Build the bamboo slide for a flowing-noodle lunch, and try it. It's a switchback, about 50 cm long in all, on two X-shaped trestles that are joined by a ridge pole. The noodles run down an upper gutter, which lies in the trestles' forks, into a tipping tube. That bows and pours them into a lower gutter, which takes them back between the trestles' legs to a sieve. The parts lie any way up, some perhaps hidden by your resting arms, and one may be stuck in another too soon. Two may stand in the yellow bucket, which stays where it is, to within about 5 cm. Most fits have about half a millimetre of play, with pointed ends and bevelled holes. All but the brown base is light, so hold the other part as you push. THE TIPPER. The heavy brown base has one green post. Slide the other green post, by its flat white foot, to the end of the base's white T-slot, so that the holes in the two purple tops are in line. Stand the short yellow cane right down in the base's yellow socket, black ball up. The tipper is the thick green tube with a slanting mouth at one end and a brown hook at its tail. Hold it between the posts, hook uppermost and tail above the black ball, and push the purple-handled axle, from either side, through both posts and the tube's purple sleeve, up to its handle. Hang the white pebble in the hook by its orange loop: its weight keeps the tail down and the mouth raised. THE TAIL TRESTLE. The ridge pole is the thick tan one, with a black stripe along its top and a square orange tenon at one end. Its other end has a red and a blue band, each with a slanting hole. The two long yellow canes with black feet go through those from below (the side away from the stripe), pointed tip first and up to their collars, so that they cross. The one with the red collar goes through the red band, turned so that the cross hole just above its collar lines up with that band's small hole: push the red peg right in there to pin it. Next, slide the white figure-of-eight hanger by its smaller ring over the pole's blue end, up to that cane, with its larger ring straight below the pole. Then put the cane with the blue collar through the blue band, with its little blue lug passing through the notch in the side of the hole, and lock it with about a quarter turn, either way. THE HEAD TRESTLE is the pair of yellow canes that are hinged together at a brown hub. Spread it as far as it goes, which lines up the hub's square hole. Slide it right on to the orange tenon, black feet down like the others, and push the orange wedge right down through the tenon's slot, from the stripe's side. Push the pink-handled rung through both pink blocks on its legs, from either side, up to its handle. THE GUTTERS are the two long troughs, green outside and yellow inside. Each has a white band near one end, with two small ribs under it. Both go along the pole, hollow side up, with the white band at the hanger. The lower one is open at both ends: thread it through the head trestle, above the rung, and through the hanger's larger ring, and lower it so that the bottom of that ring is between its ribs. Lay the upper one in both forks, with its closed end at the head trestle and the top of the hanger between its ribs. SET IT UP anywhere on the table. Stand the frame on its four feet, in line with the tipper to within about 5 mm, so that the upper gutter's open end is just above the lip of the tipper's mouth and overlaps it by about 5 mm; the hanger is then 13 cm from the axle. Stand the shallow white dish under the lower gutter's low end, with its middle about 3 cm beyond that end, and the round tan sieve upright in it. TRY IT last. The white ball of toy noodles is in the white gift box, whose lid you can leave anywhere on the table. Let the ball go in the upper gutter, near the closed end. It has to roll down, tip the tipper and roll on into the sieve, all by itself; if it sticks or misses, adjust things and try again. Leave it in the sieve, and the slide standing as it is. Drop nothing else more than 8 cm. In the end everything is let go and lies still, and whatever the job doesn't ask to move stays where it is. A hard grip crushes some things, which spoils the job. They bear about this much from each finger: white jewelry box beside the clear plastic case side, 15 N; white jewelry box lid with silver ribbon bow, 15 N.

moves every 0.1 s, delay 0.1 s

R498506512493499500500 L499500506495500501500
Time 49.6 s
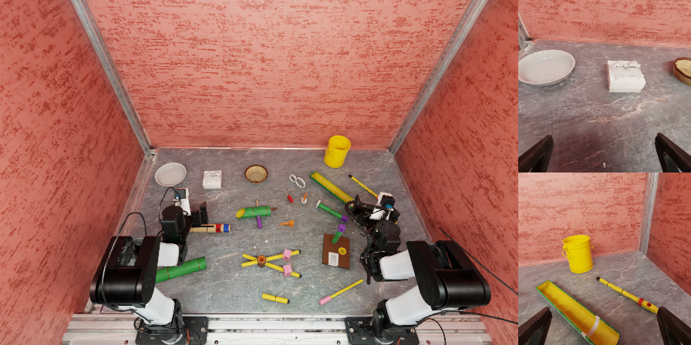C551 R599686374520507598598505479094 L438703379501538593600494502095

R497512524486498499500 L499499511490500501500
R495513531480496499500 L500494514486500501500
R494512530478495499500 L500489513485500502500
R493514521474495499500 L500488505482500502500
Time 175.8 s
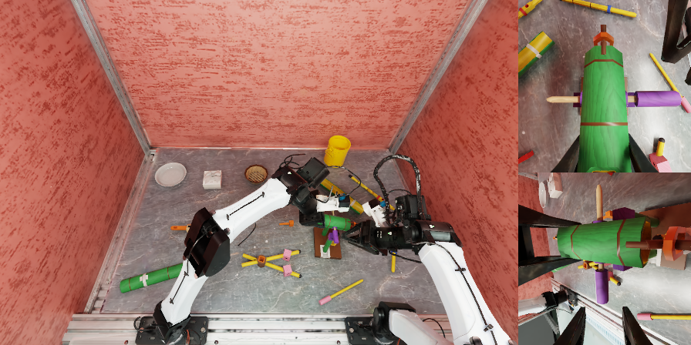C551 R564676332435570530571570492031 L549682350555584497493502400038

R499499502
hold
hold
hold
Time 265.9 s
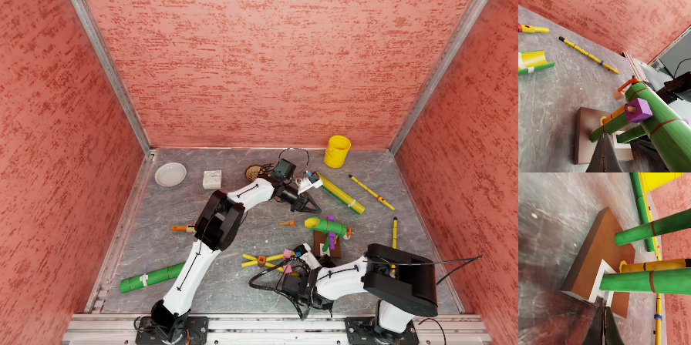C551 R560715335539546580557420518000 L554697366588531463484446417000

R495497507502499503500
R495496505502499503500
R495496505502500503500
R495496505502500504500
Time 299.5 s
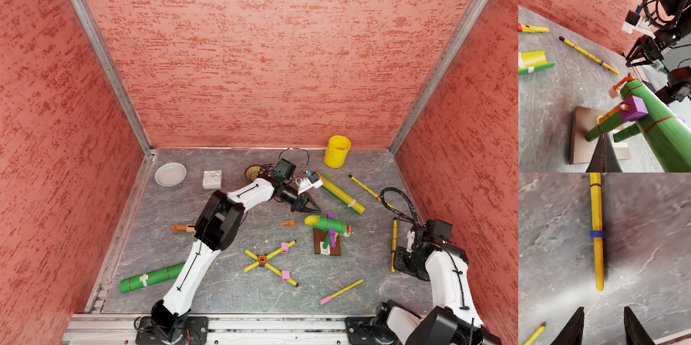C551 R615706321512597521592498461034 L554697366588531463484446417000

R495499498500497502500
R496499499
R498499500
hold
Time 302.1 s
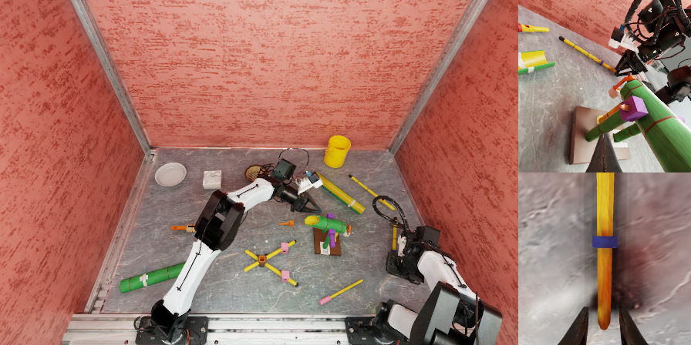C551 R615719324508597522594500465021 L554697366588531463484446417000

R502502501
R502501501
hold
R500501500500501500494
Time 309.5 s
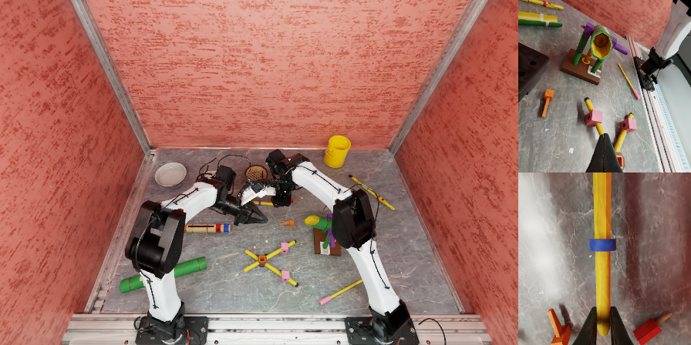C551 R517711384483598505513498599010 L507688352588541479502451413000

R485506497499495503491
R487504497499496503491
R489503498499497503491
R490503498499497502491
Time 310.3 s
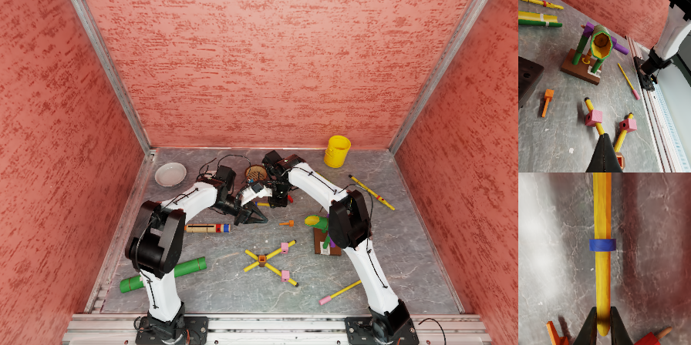C551 R514712384481598504510498600010 L507688352588541479502451413000

R497500499
hold
hold
hold
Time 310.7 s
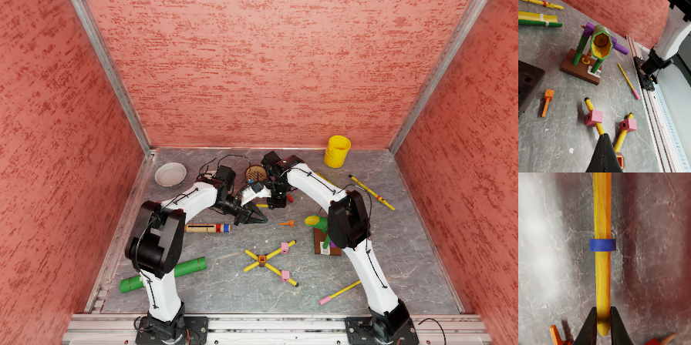C551 R513713383480598503509499600010 L507688352588541479502451413000

R501505503
R502509504
R502512504500501501491
R503511502
R503513500
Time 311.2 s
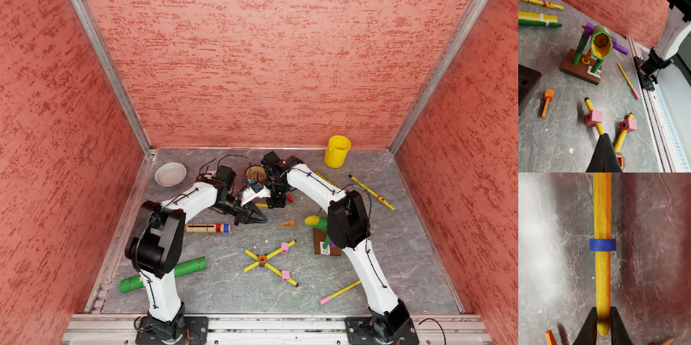C551 R512714384479598504509498600010 L507688352588541479502451413000

R503512500
R503513500
R504513500
R504512500
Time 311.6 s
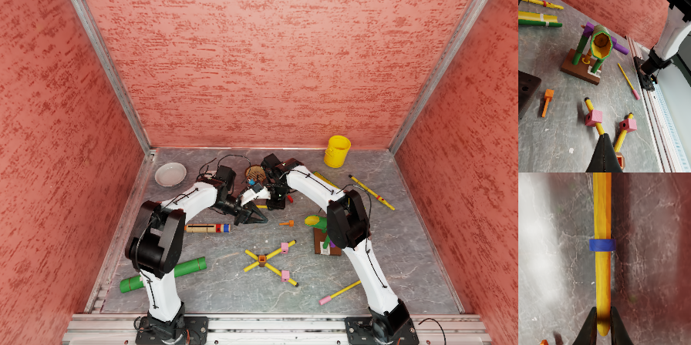C551 R512716384479598504509498600010 L507688352588541479502451413000

R504509500
R504507500
R504506500
R504506499
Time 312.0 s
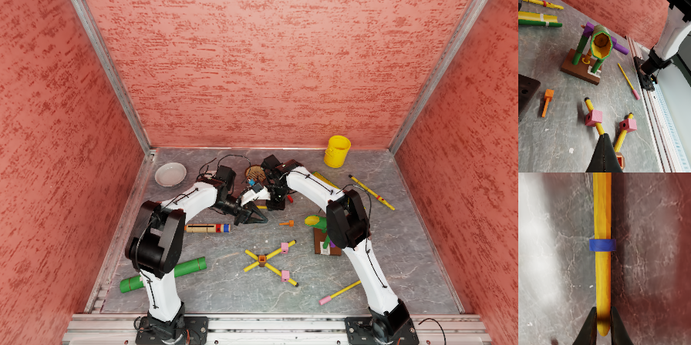C551 R512718384478598504509498600010 L507688352588541479502451413000

R504505499
R504504499
R503502500
R502500501
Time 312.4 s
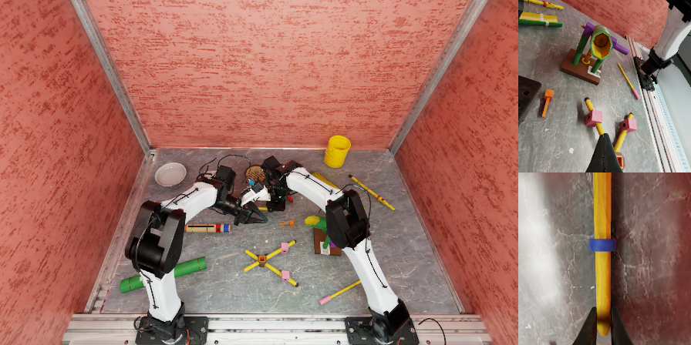C551 R512719384478598503509499600010 L507688352588541479502451413000

R502499501
R502499501
R502499501
R502499501
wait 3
R501499500501500499522
R501499500501500500522
R501499500501500500517
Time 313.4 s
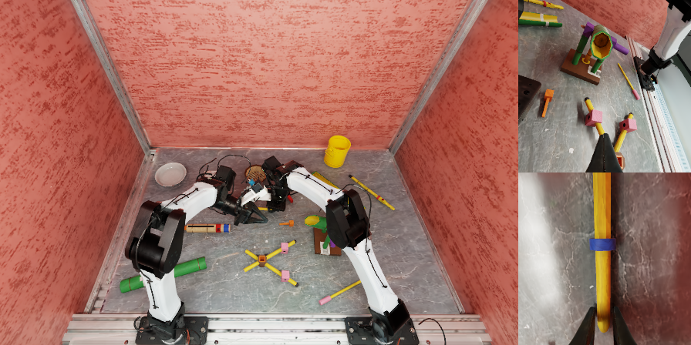C551 R513719384479598503509499600022 L507688352588541479502451413000

hold
hold
R498498500
R501486500
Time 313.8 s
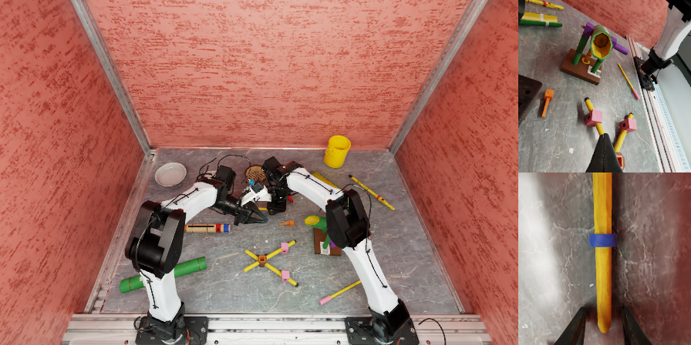C551 R513720384480598503509499600031 L507688352588541479502451413000

R504475499
R506464498
R508454499
R504456501502499502500
R500463501503499503500
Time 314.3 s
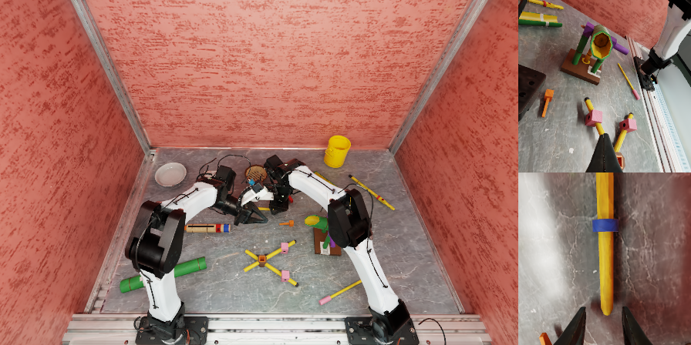C551 R516716383481598501510501599031 L507688352588541479502451413000

R499474498502498502500
R499481497
R498483498
R497482499502499502500
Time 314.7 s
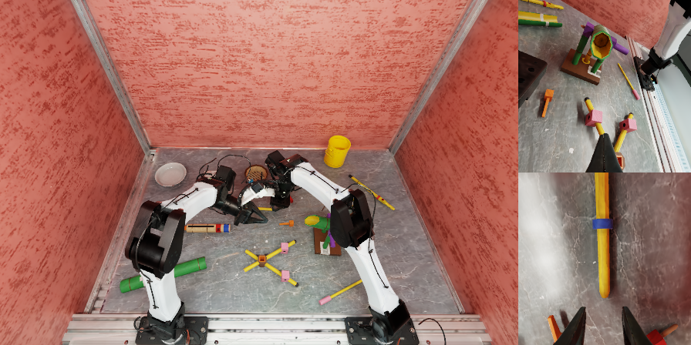C551 R516713383481598501510501599031 L507688352588541479502451413000

R496483501502499503500
R496485501502499502500
R496490501
R498497499
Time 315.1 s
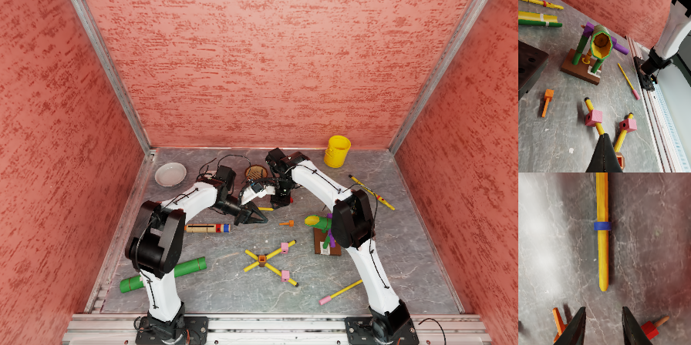C551 R516708384480598503510499600031 L507688352588541479502451413000

R499502498
R500504498
R500504498
R500503499
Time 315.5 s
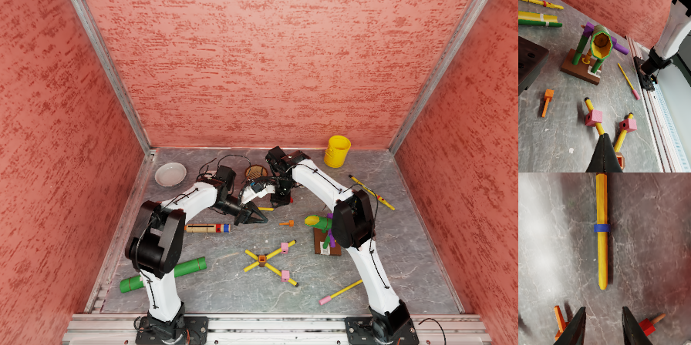C551 R516707384479598503509499600031 L507688352588541479502451413000

R500503499
R500503499
R500503499
R501503499
R501503500
R500503500
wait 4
L490501502503498504516
L481501503505496509516
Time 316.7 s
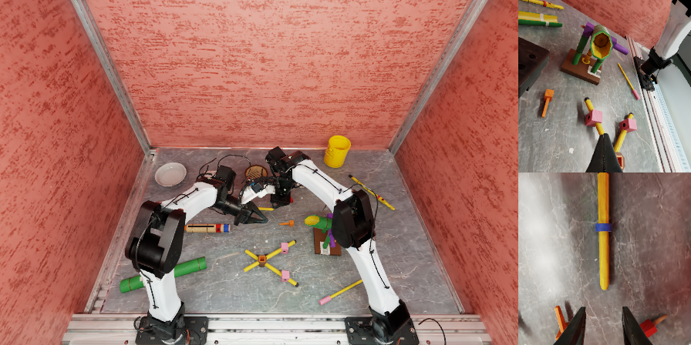C551 R516708384480598503509499600031 L507688352588542479502451413002

L470502503508495514533
L462500503511494517521
L457501500512495520530
L453504497511495523520
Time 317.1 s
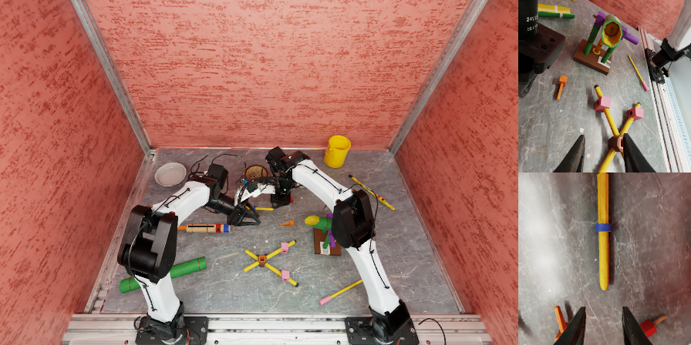C551 R516708384480598503509499600031 L497688354583554488513460409044

L451508494510496524519
L448510491508497525509
L462509492505498519505
L461510491505499520500
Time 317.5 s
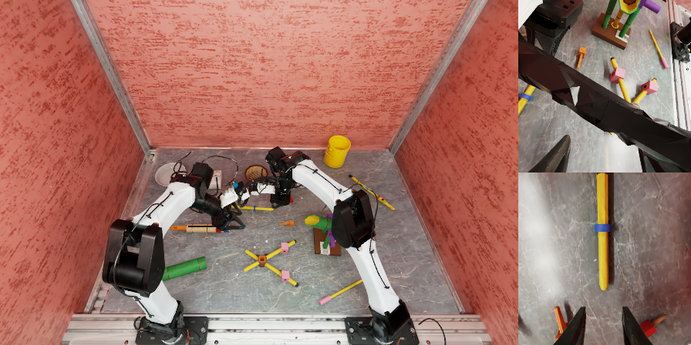C551 R516708384479598503509499600031 L483688353571570498525472407062

L459512489505499521500
L463510490504499518500
L460509489504499519500
L458511488504500520500
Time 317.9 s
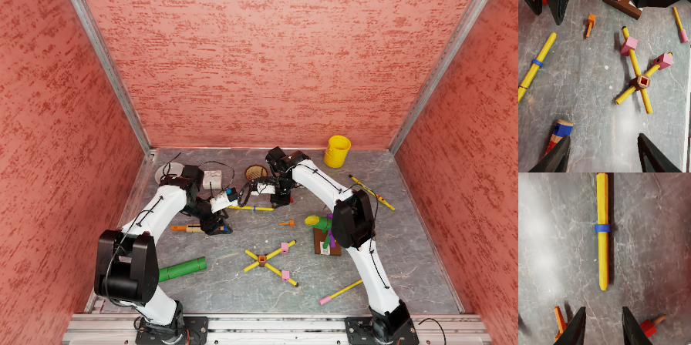C551 R516708384479598503509499600031 L474691351561580501529480406062

L462510489503500518500
L459510487502500519500
L457510485502500520500
L460509485501500518500
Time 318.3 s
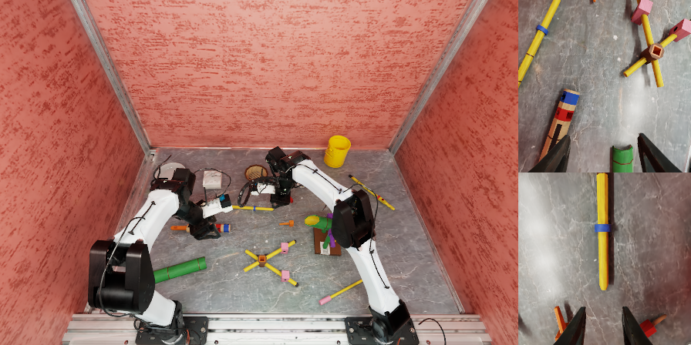C551 R516708384479598503509499600031 L463693348547588505532488406063

L458508482501501519500
L457507481500501521500
L460507481500501519500
L459505479499501520500
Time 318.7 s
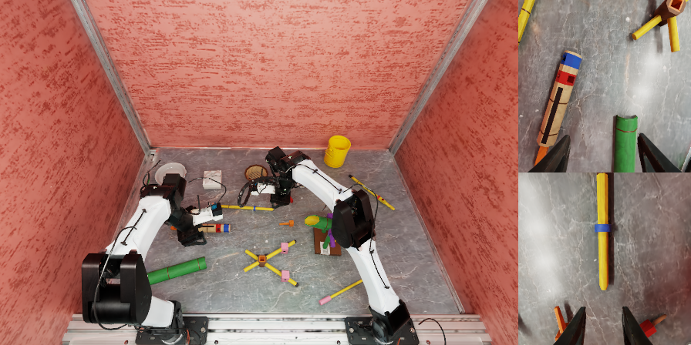C551 R516708384479598503509499600031 L452696344532594507534495406063

L456505477498502521500
L460504478497502519500
L459503475496502520500
L458503473495502521500
